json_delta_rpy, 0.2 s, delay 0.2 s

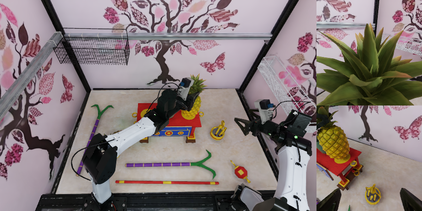R 295 -324 300, 80 49 -34, 52 -86 0, 91. L 400 -108 349, 66 -75 1, -75 -66 5, 39. Camera -118 65 880, 63 -1 -77, -1 -100 0

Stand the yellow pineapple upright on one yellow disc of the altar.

{"left": {"position": {"x": 1.2, "y": 1.4, "z": -6.7}, "grip": 0.00}}
